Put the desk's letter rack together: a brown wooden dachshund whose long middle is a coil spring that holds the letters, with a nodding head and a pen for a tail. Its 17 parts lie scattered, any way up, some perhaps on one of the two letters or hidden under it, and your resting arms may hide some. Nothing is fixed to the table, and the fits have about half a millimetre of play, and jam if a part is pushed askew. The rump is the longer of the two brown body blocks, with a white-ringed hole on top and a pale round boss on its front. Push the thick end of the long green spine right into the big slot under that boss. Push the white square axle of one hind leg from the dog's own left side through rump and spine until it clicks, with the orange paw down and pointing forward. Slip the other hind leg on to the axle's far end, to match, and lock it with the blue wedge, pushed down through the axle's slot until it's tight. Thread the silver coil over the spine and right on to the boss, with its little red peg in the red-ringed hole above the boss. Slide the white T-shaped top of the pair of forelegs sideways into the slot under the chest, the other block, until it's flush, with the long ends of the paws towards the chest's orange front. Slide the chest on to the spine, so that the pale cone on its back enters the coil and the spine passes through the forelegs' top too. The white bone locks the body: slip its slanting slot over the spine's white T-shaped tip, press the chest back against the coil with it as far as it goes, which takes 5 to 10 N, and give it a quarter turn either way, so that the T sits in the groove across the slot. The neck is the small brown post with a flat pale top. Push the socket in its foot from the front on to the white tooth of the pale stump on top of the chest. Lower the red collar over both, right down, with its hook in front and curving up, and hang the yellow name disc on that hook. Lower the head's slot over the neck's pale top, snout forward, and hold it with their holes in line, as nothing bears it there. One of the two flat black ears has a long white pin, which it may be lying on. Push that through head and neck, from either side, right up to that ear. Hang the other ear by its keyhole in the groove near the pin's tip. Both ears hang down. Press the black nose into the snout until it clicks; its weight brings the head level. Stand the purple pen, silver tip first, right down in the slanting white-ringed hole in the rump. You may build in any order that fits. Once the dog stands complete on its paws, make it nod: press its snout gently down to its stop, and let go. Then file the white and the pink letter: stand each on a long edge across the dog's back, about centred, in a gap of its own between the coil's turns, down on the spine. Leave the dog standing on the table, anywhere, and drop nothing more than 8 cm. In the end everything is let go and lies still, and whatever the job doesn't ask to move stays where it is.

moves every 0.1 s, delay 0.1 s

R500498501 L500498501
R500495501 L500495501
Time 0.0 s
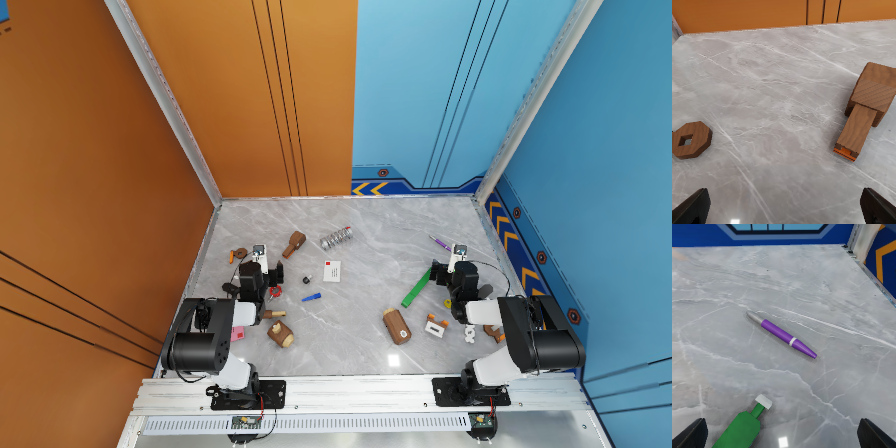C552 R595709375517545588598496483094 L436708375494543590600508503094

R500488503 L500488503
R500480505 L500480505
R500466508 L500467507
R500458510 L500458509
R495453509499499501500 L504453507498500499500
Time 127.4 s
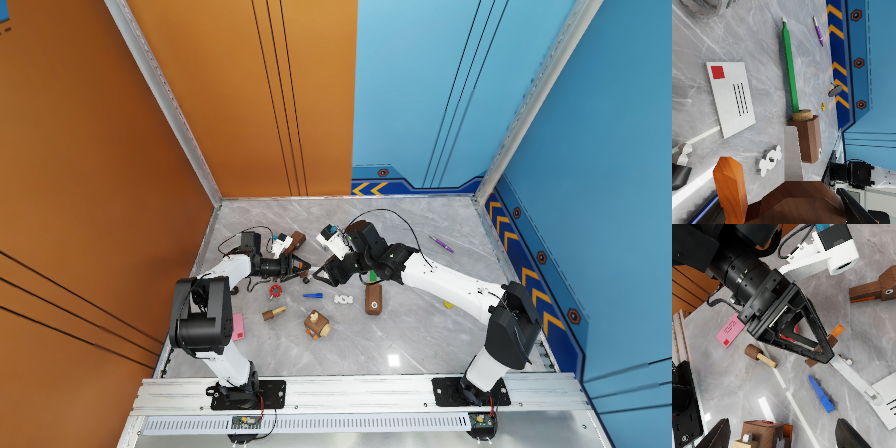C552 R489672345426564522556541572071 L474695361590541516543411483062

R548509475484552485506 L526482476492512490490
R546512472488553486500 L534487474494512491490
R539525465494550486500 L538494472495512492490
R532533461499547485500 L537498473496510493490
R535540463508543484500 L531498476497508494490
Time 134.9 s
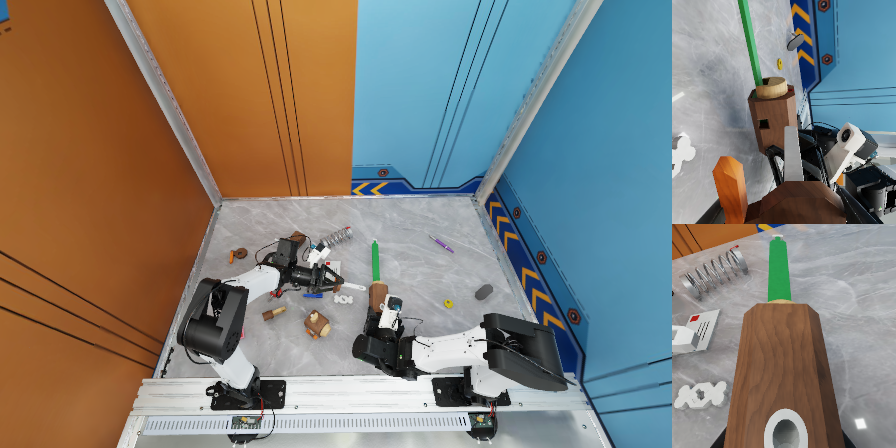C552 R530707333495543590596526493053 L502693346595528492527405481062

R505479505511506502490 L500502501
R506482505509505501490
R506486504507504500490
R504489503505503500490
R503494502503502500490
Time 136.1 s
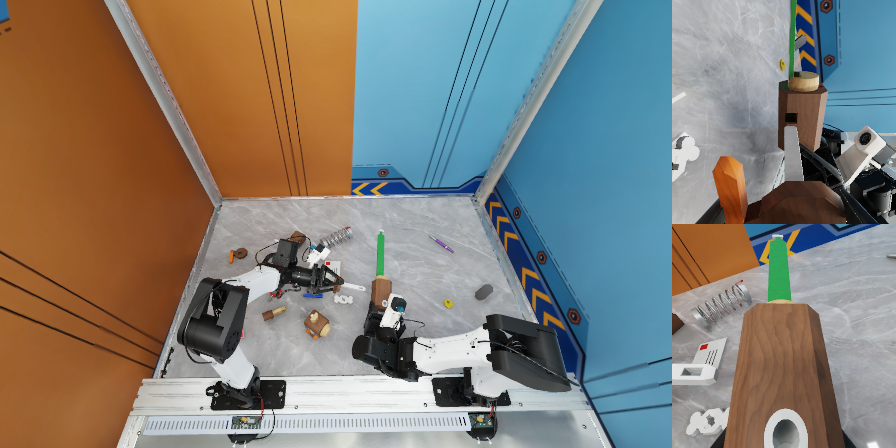C552 R531702335499532595595530491053 L502693346595529492527406481062

L509500498502497500490
L513498498503497500490
L512495502504498500490
L509493504504498499490
L505492505504498499490
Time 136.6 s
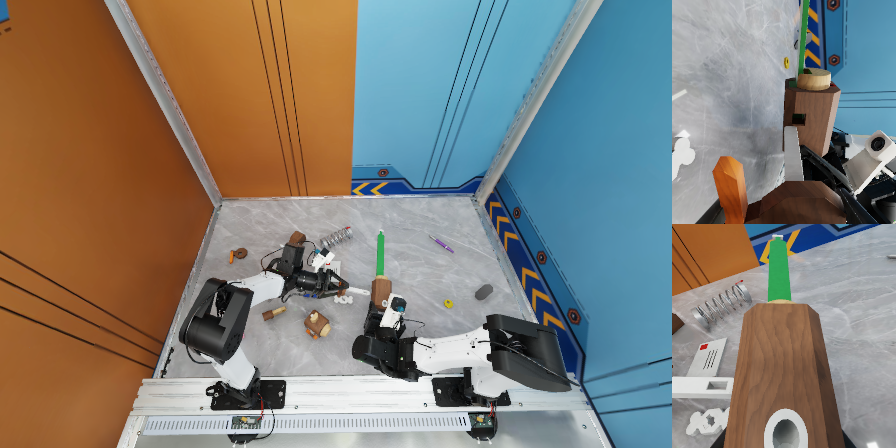C552 R531702335499532595595529491053 L506696344595530493529406483062

L502493504504498499490
L501494502503499499490
L501495501
L501495501
L500495500
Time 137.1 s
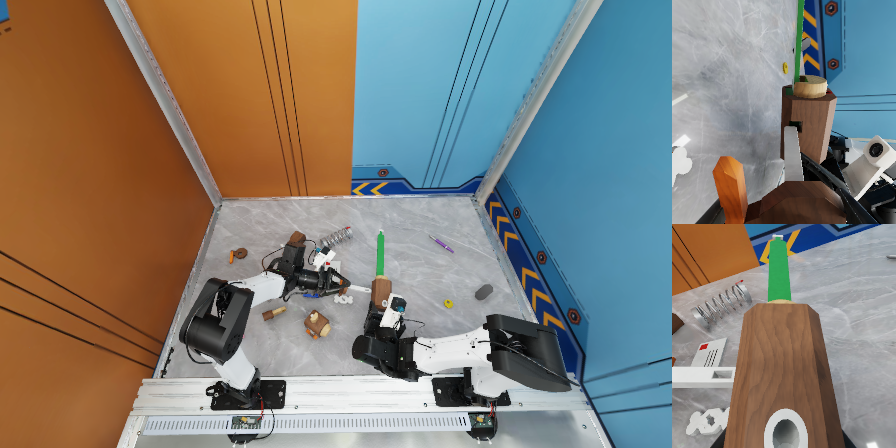C552 R531702335499532595595529491053 L506695345595530494529406482062

L500495500
L500495500
L500495500
L500497500
hold
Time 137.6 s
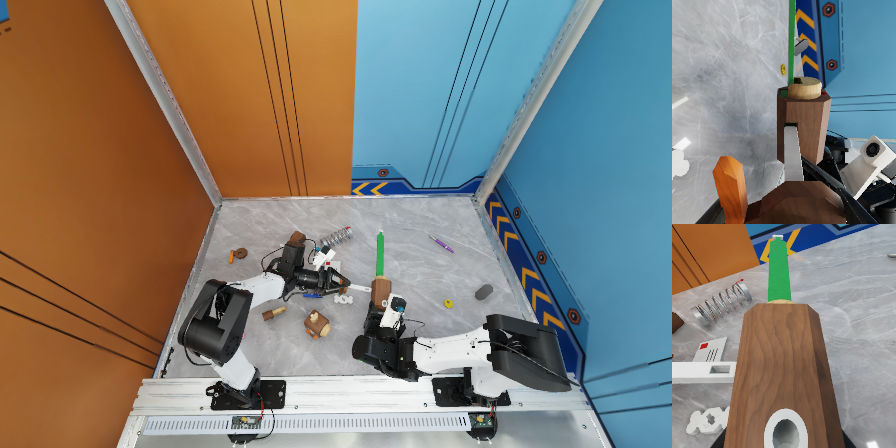C552 R531702335499533594595529491053 L506694345595530495528406481062

hold
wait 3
L499501500500499500490
hold
hold
hold
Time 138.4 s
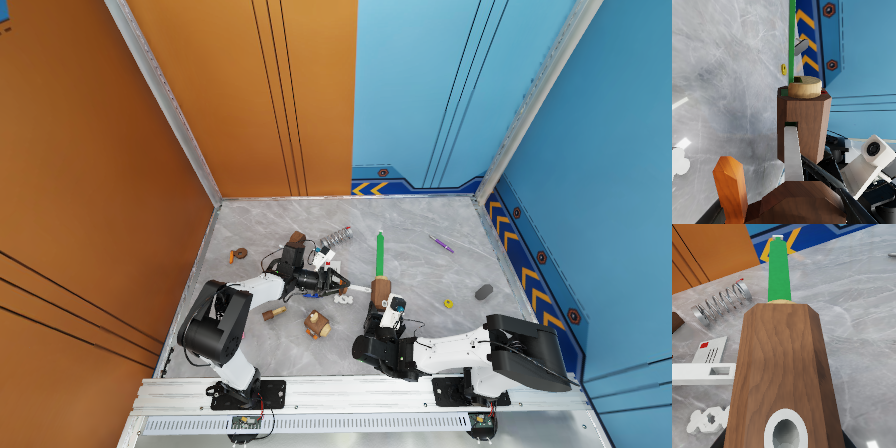C552 R531702335498533594595529491053 L506695345595530496529406481062

hold
hold
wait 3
L500500499
L501501499
L502501499
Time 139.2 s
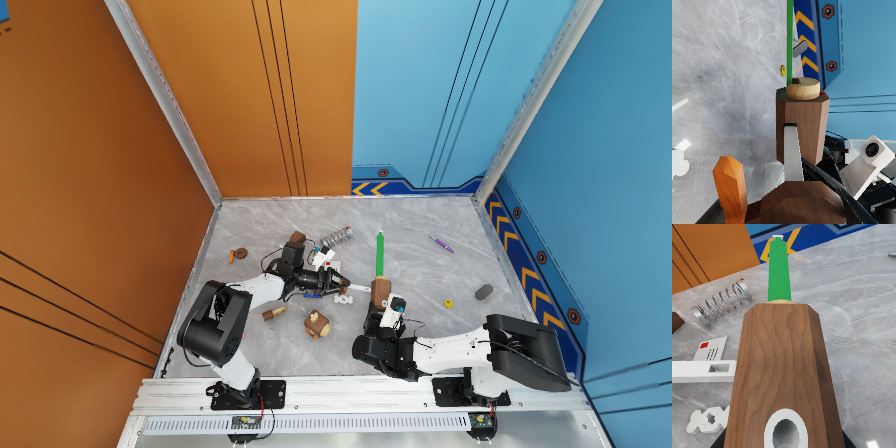C552 R531702335498533594595529491053 L506694345595530496528406480062

L502502499
L502502498
L502502498
L502503498
L502502499
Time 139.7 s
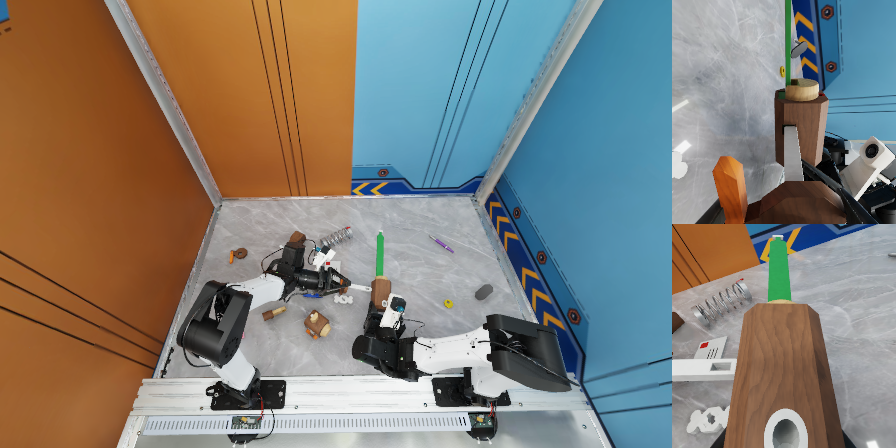C552 R531702335498533594595529491053 L507694345595529497528406480062

L502502499
L501503499
L502503499
L502503499
R499500500 L503504499
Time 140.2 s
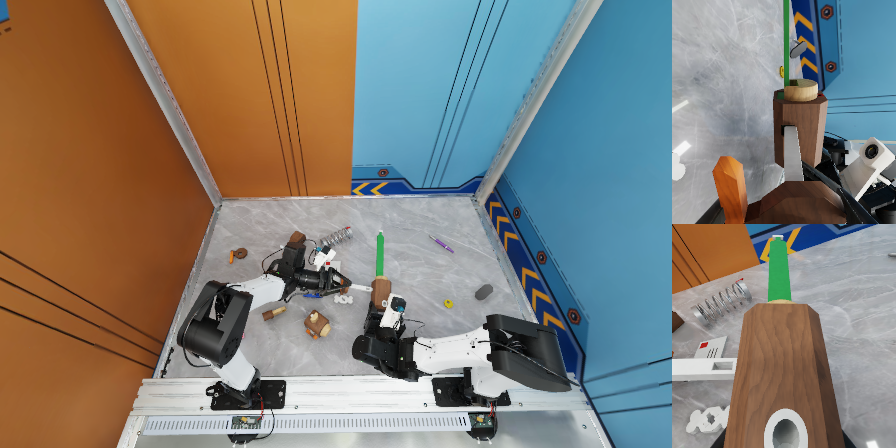C552 R531702334498533594595529491053 L507694345596529497528406480062

L504504499498500501490
R497499500 L506505498
R496498500500500502490 L508505498
R495498500 L508505498
R494498500 L507504498
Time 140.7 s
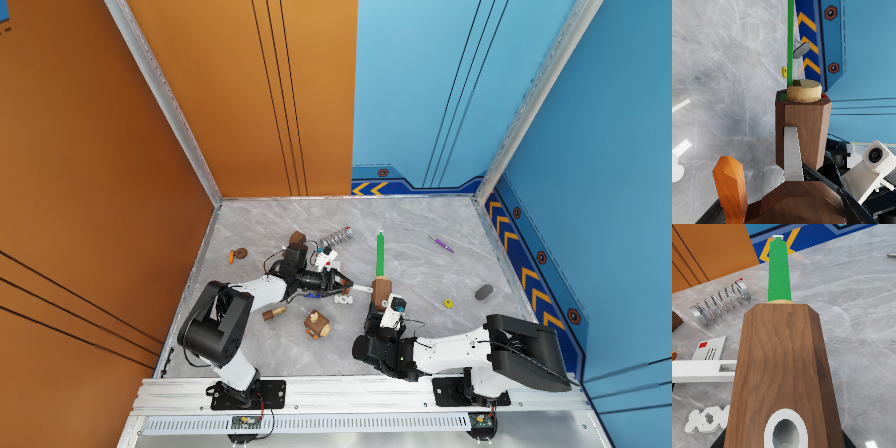C552 R531702334499533594595529491053 L508695344595531497530406481062

R493497500500499503490 L507504499
R492497500500499503490 L508504499
R491497500500498504490 L510504499
R490497500500498504490 L510504498
R491497499500498503490 L513505498
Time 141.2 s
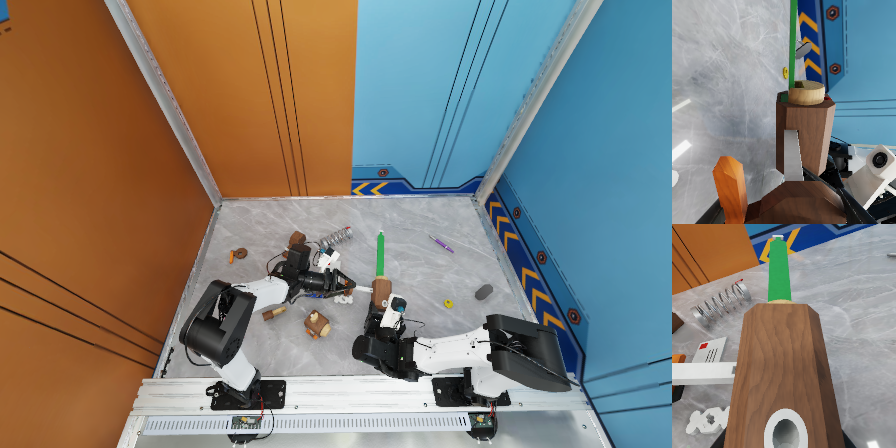C552 R530702335498533595595531491053 L511695344595531498530407481062

R493498499 L515507498
R493498499 L517508498
R493498499 L517507498499502499490
R493498499 L517507498
R494498499 L518507498
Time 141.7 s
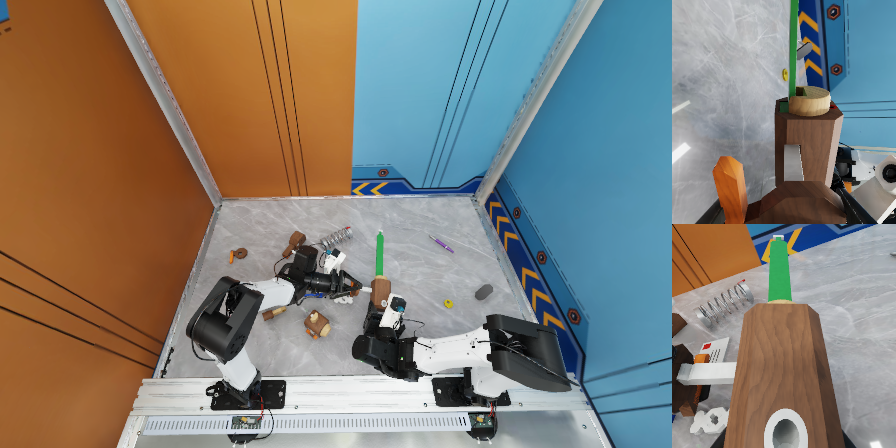C552 R530702335498533594595531492053 L515697344595531498530407481062

R494498500 L517506498
R495498500 L517505499
R497498501 L514504500
R499498501500501501490 L513503501
R500499501 L511502501
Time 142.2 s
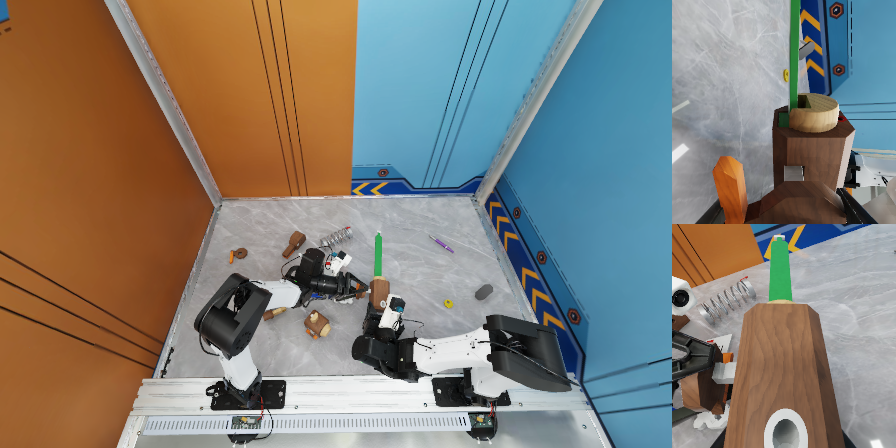C552 R529702334496533594595531493053 L520699343595531498530407481062

R502499501500502499490 L511501501
R503500501 L509501501
R503500501 L508501502
R505501501 L506501502
R506502501 L505501502
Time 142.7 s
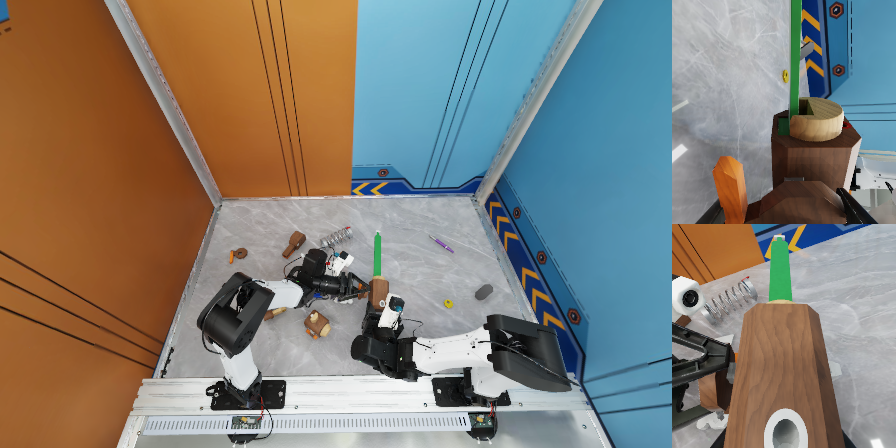C552 R529701334496534594595531493053 L521699343595531497530406481062

R506502501 L505501502
R506502501 L505501502
R506502501 L504500502
R505502501 L502500502
R504501501
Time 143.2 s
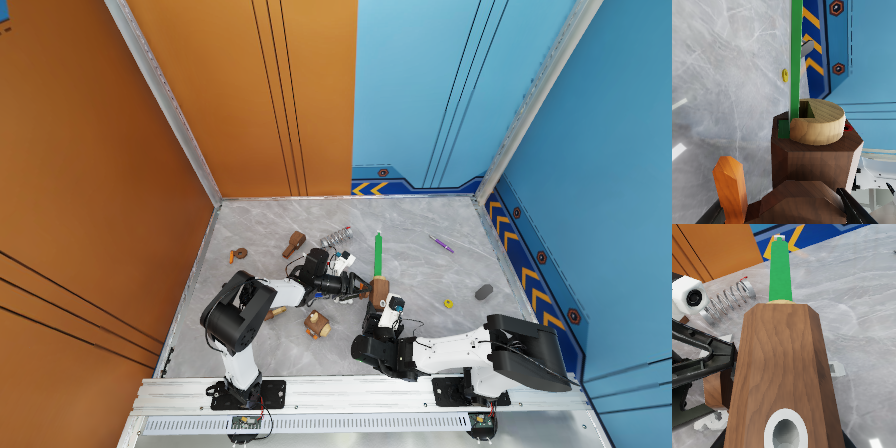C552 R529701334497534594595530492053 L523700343595531496529406481062

R504501500
R504501500
R503501500
R503501500
R503501500
R503501500
R503501500
R503501500
R503501500
R503501500
R502501500
R502500500
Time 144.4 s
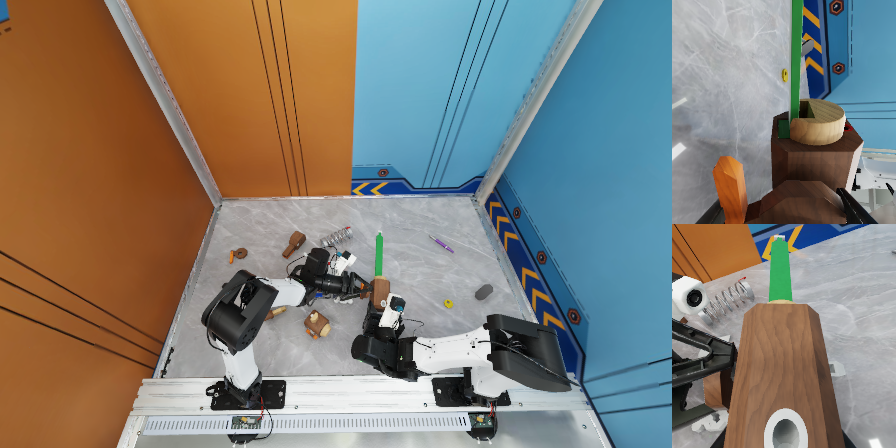C552 R530702334497534594595530492053 L523700344595531496529406481062

hold
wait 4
L500499499500500499514
L500499499500500499512
L500499499500500499511
R498499501
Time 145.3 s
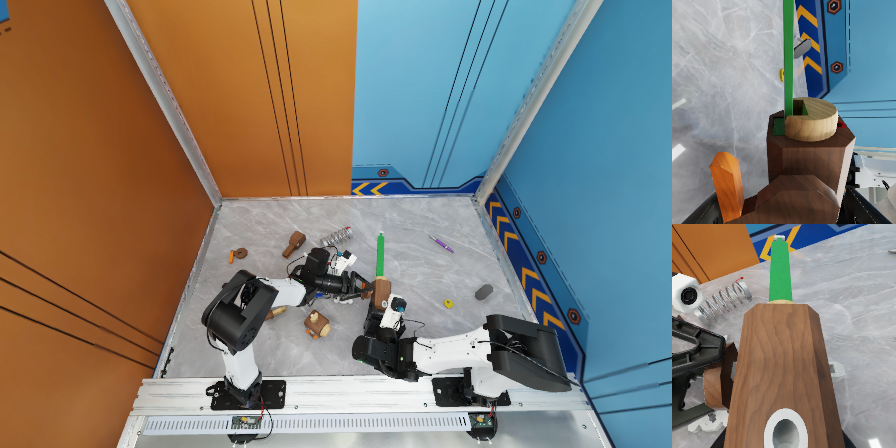C552 R531702334499534594595530491053 L523699343595529495528406480073

R497497501 L499502500
R496497501 L499503500
R496497500 L494502501
R496497500 L489501502499499502500
R496497501 L485500502
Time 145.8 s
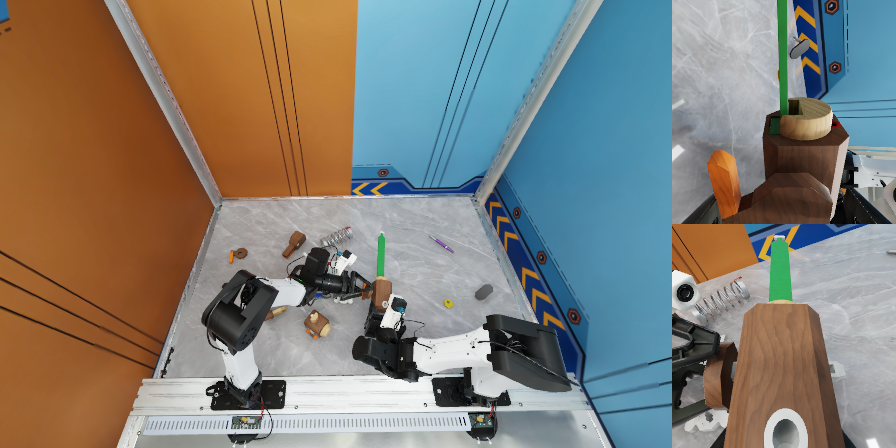C552 R531702334499534594595530491053 L523699344596529495528406480073

R497498501 L484499500
R497498501 L488494497
R497498500 L492493495
R497498500 L495495494
R498498500 L496498496
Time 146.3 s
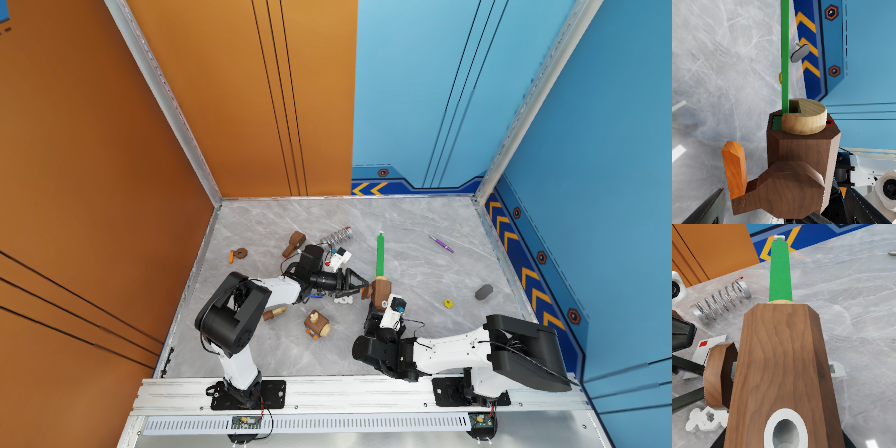C552 R531702334498533594595529491053 L519697345595530496529406481073

R498499500 L496500497
L497500498
L497499498
L497499498
L498499499
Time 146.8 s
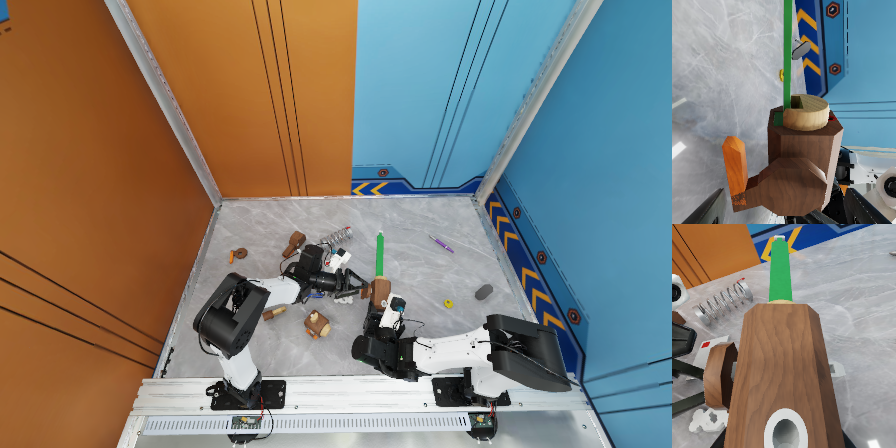C552 R530702334498533594595530491053 L519697344595530496529406482073

hold
hold
hold
hold
hold
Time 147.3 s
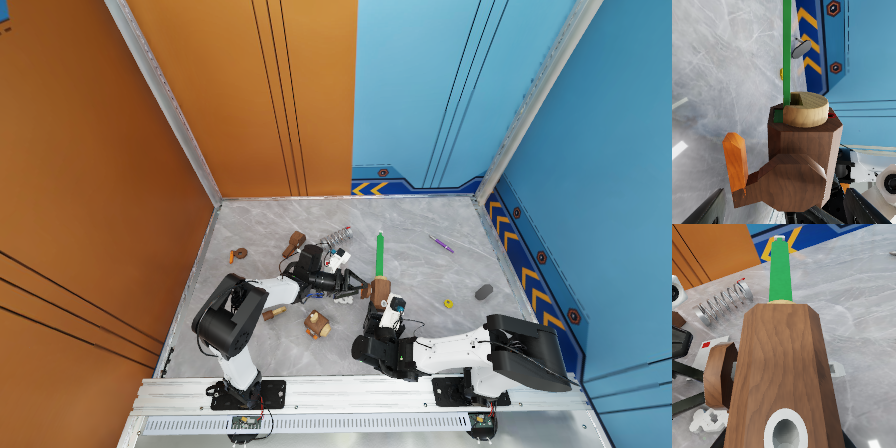C552 R530702334498533594595530491053 L518697344595531496530406481073

L500499500500500500460
L500499500500500500460
L500499500500500500460
L500499500500500500466
L500500500500500500476
